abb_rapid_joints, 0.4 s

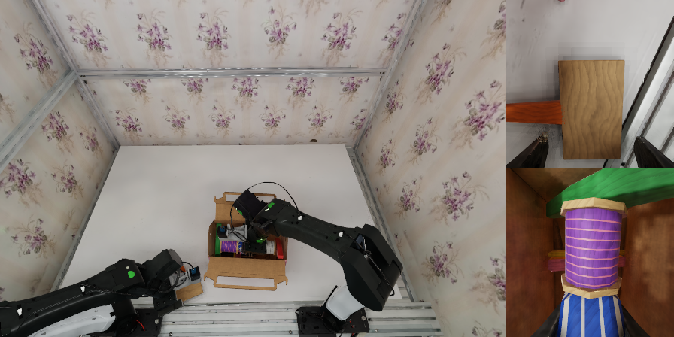R joints 47 88 62 -48 -10 -41, 198 -50 101, 6 30 -95, 100 -3 5, 42. L joints -54 49 20 -45 5 14, 79 171 24, 10 -26 -96, -93 -36 0, 80. Camera -141 -57 885, 65 -1 -76, -1 -100 1
T_ROB_R: MoveAbsJ [46.6,88.3,61.6,-48.0,-10.1,-40.5], vmax, fine, tool0;
T_ROB_R: g_MoveTo 42.4;
T_ROB_L: MoveAbsJ [-54.1,49.1,19.7,-45.1,5.0,14.0], vmax, fine, tool0;
T_ROB_L: g_MoveTo 79.5;

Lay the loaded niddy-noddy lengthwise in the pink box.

T_ROB_R: MoveAbsJ [46.5,91.4,57.8,-42.4,-10.2,-40.1], vmax, fine, tool0;
T_ROB_R: g_MoveTo 0.0;
T_ROB_L: MoveAbsJ [-54.8,49.5,18.3,-42.5,3.9,13.1], vmax, fine, tool0;
T_ROB_L: g_MoveTo 80.8;
